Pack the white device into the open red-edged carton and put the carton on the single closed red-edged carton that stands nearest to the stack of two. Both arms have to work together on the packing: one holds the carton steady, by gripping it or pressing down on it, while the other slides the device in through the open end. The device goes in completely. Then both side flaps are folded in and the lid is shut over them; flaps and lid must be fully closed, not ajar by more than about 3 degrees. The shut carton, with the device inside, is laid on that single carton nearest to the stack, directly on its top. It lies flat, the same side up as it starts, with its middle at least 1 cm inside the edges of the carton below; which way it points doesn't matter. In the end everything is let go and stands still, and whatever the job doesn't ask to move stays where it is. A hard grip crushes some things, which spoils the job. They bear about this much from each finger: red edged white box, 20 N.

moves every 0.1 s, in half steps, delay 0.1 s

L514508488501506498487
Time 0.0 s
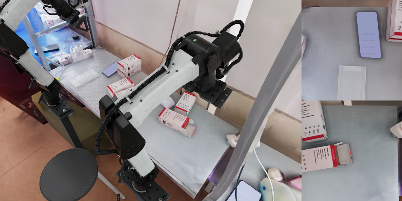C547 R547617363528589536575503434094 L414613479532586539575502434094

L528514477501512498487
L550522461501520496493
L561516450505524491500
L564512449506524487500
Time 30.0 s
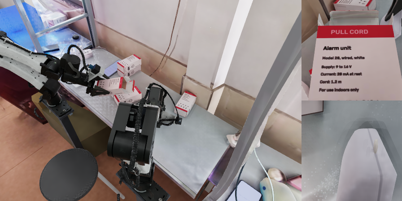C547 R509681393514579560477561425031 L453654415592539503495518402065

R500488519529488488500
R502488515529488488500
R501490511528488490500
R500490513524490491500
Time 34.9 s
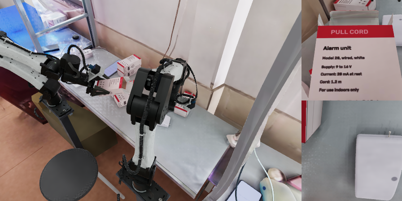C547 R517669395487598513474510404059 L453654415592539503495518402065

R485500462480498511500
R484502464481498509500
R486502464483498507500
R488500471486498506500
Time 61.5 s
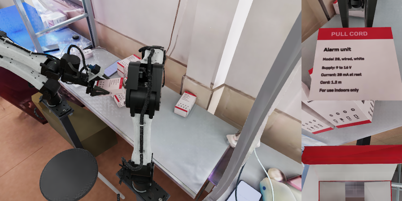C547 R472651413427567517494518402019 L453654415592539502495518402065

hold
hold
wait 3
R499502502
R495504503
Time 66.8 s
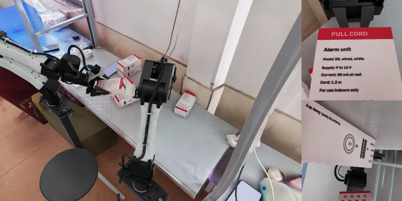C547 R478670417415551512496516401018 L453655415592540503495518402065

R512472495504506493500
R518468495504506493500
R520466496504506493500
R522466496504504493500
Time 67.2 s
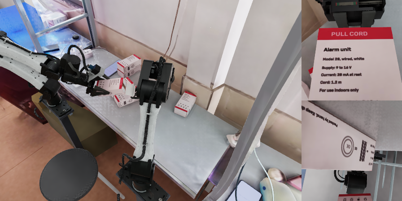C547 R477671417415551512496515401018 L453655415592540503495518402065

R520466496504504493500
R520472496502504494500
R514480494
R509490492
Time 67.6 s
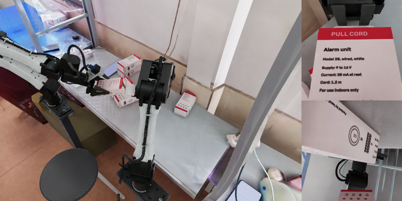C547 R478668417416552514495519402018 L453654415592539503495518402065

R506498494
R506500495
R504502499
R506502502
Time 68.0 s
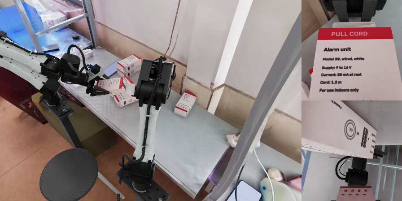C547 R478667416416552513495517402018 L453654415592539503495518402065

R505502504
R505502504
R501504502
hold
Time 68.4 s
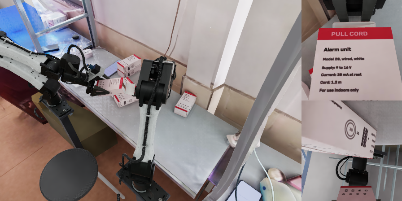C547 R479666416416553514494517402018 L453654415592539503495518402065

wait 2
R498496499
R498488499501498502500
R499472496501498504500
R500458494500496506500
R501448490501498504500
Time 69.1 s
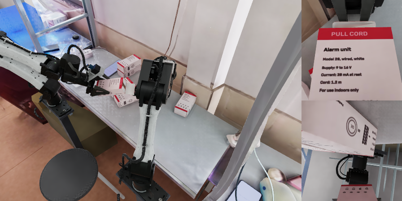C547 R479665416416553513495517402018 L453654415592539503495518402065

R500444485500498500500
R493442483500502492500
R486438483501502482500
R477444485499504477500
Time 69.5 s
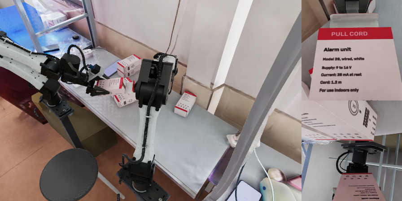C547 R480658415417555514495518402018 L453654415592539503495518402065

R468454488496504478500
R459472491493504481500
R463484497495504484500
R474492503497504489500
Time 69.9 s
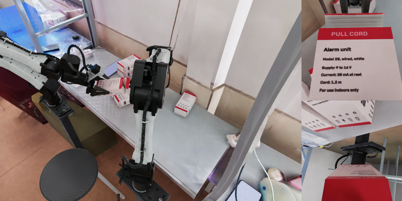C547 R476650413424563514496517402018 L453654415592539503495518402065

R479498508500504492500
R480500511504502493500
R479500513506500494500
R478500512507500496500
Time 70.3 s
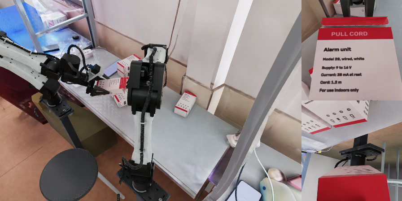C547 R473650413426566513495514401018 L453654415592539503495518402065

R476500511507500498500
R478500510509500499500
R479502506507500498500
R481504507507500498500
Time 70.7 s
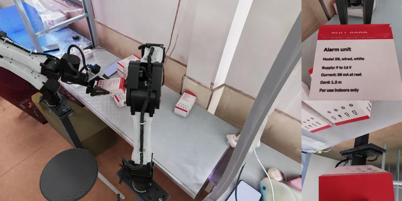C547 R471650413427567514494514401018 L453654415592539503495518402065

R484504505506500500500
R488504507506498500500
R488504505506498500500
R488504505506498500500
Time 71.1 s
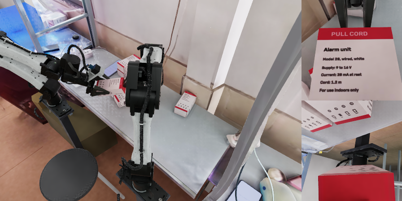C547 R470650413427567514494515401018 L453654415592539503495518402065

R488504505506498500500
R488504505
R490502505
R491500503
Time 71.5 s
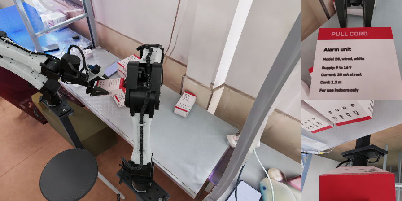C547 R470650414428568515494516401018 L453655415592540503495518402065

R491498501 L502496501
R492498500 L502496501
R492498500 L502496499
R492496500 L502494499
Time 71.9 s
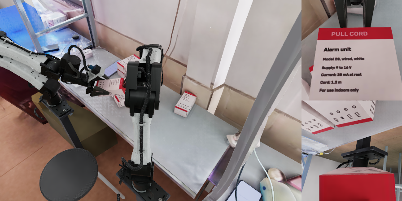C547 R470651414428568516494516402018 L452655415591541503495518402065

R492496500 L502494499
R492496500 L502494499
R514490496500498500500 L502494499
R535484494499500496500 L502494501
R566478491500502487500 L499496504498494499500
R592474486500504481500 L494500506496490501500
R600482482496504478500 L490504512495486503500
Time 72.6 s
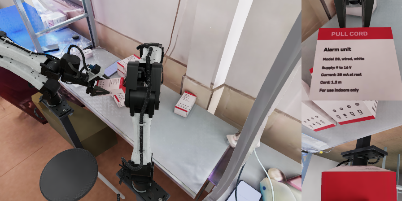C547 R472649414429568517496519402018 L453655415592540503496518402065

R611498471490506470500 L483510522494478506500
R614508464488506465500 L476514530491468510500
R604512461488506465500 L474520532491466514500
R602514462488506465500 L465528539488458517500
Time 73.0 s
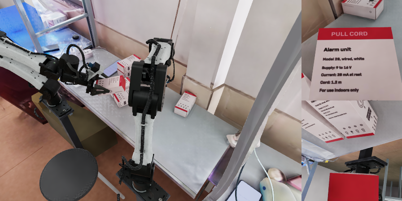C547 R484647414437575520494521402018 L452654417592539509504513401065

R597510463488506463500 L460528548488450519500
R577502467490504470500 L455524557485444521500
R559496472492502479500 L455518559486442519500
R543492476494502486500 L462512549491454516500
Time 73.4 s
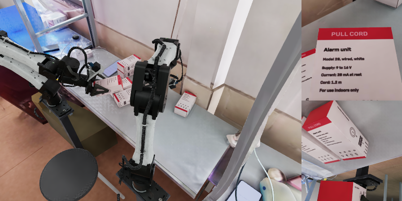C547 R493649411447582519495520402018 L448657421586546523523506403065

R538492478493502489500 L462516543493458517500
R536492478493502489500 L463518539494462519500
R536492478495504490500 L465518538494464519500
R529496480494502492500 L466516536497468516500
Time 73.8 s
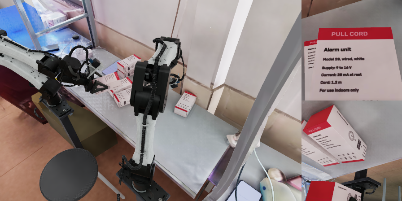C547 R495649411449584519496520402018 L445658426580550534539499408065

R515498484495502496500 L467518534499470516500
R505500489 L465516533501472517500
R499500496 L467512534501472517500
L467508532501472517500
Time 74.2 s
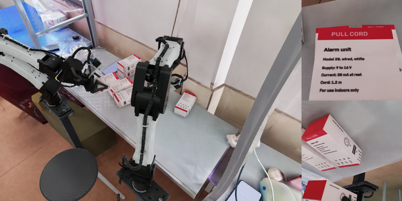C547 R498648408452586517495517402018 L443660428574555539549496413065

L470508529504478516500
L473508525506484514500
L474508523509488513500
L477506520509490513500
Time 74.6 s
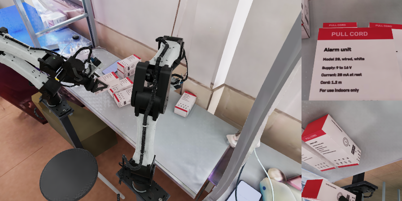C547 R498648408452586517495517402018 L442660429571557542554495416065

L477506520510490514500
L477504520510490514500
L478504516509492513500
L481506513507494511500
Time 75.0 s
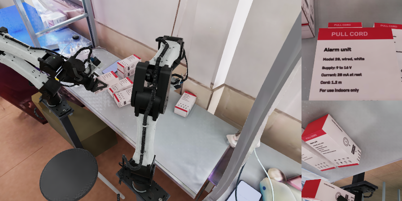C547 R498648408452586517495517402018 L441660430569557545556497417065

L485508508505498510500
L490508505502498507500
L496506501
hold
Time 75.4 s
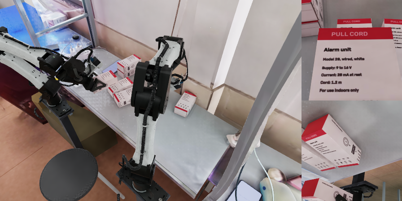C547 R498648408452586517495517402018 L439661432565559547558501419065

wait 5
L510500501
L520500504
L536502511
L551500518
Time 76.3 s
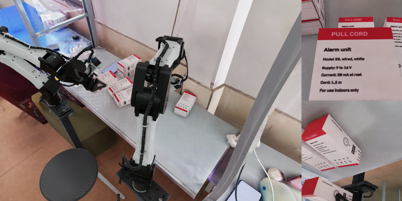C547 R498648408452586517495517402018 L440661433564560549559502420065

L563502521498506493500
L571500520498510493500
L576494519497514491500
L580492518497514489500
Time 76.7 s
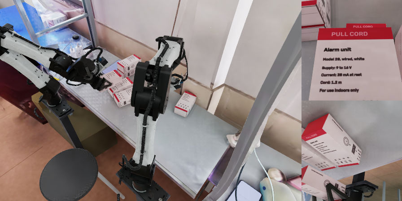C547 R498648408452586518495517402018 L446665439559561552563505423065

L574494517497514489500
L569500513497516489500
L556508507497516489500
L546512500497514489500
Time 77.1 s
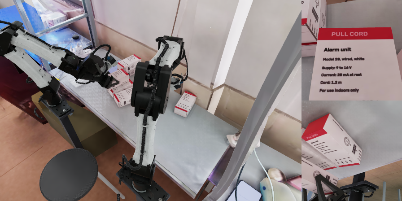C547 R498648408452586518495518402018 L453667444559562552563504423065

L534506492497514489500
L524512489499512491500
L516516490498512493500
L509526490497512495500
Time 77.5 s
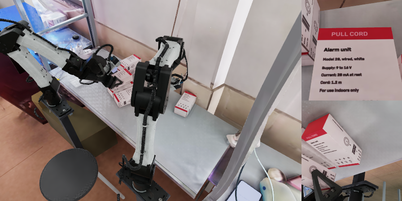C547 R498648408452586518495518402018 L458668445562559551562502422065

L503528490499510498500
L501532490498510499500
L501532490498510501500
L499532489498510501500
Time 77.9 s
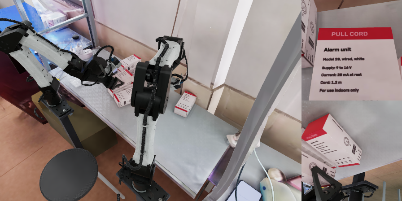C547 R498648408452586518495518402018 L459670445563558551562501421065

L497530491498510501500
L495528490498510501500
L495526490498510501500
L495524490498510501500
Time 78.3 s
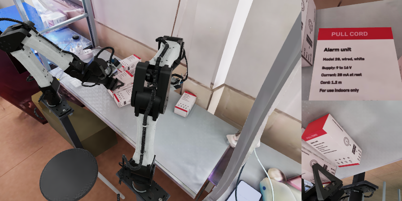C547 R498648408452586518495518402018 L459671445563558551562501422065

L495522490498510501500
L495522490498510501500
L495522490498510501500
L495522490498510501500
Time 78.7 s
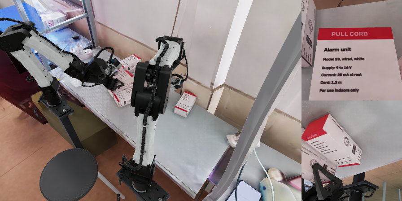C547 R498648408452586518495518402018 L459671445564558551562501421065

L497518491497510503500
L497516491497508503500
L494516492498506506500
L494514494498504506500
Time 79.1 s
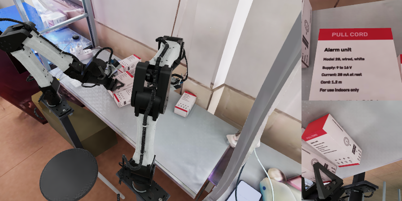C547 R498648408452586518495518402018 L459672445566557549560500420065

L492514493498502508500
L491514495498502506500
L491514495498500506500
L490514497498500506500
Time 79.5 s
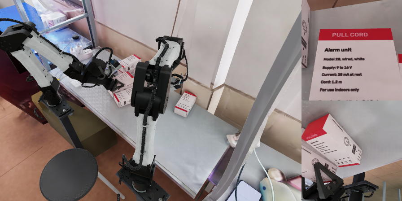C547 R498648408452586518495518402018 L459672445567557548559499419065

L492514498498500506500
L492512500498500506500
L492512498498500506500
L492512498498500506500
L492512498498500506500
L492512500498500506500
L492510500
L494510498
L494508498
L494508498
L494508498499500504525
L494508498499500504525
L506488502501498496514
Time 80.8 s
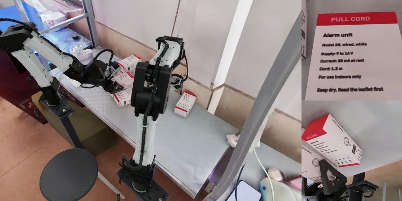C547 R498648408452586518495518402018 L457676444563562547558502419082

L519466506504498487500
L519452506504498487500
L517440505504498487500
L512418502504498487500
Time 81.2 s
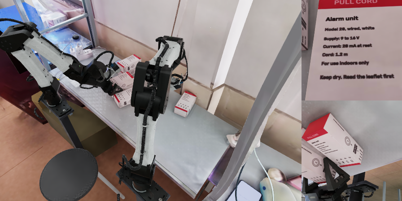C547 R498648408452586518495518402018 L455678444561564546558503419089

L515394498505498483500
L515360492505498476500
L507340483506498475500
L492334477505496476500
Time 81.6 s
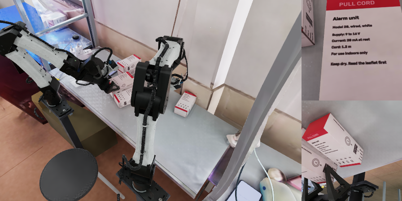C547 R498648408452586518495518402018 L452670442560566544556504417089

L478336476506492481500
L473356485507488483500
L472374496507486485500
L483408507507484483500
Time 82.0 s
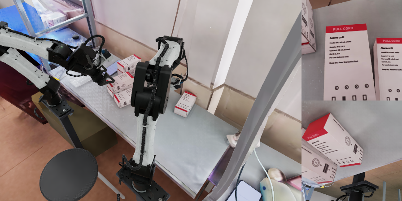C547 R498648408452586518495518402018 L449653435563565542553502415089

L495426515508486481500
L505434516507488477500
L514430515508488473500
L521424515507488471500
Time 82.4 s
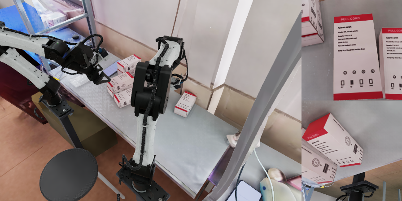C547 R498648408452586518495518402018 L445652434559569543554506416089

L523422515507490469500
L523430513507490471500
L518450510505494476500
L515470505503496484500
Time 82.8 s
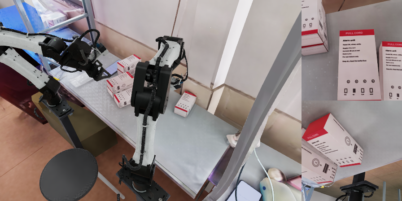C547 R498648408452586518495518402018 L446645436563563546558503418089

L512484502500498492500
L508490500
L504496499
hold
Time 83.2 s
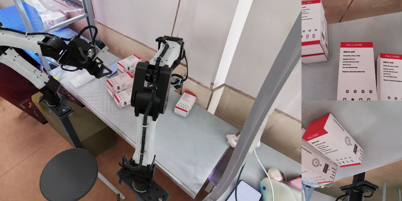C547 R498648408452586518495518402018 L447642437565559548559501419089

L501506498
L499506498
L499506498
L499506498
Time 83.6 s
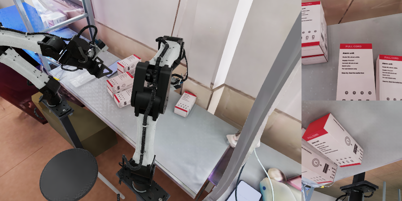C547 R498648408452586518495518402018 L448642437565558548559500419089

L499506498
L499506498
L499506498
L498506499
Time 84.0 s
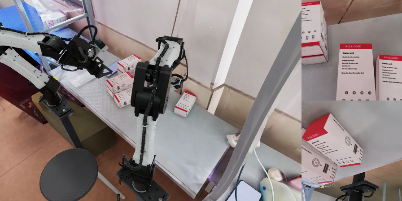C547 R498648408452586518495518402018 L448642436565558548559500419089

L500506500
L500506500
L498506499
L498504499
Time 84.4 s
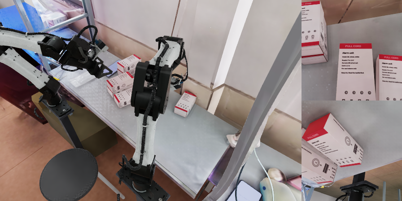C547 R498648408452586518495518402018 L448642436565558548559500419089

hold
L498504499
L498504499
L498504499
done
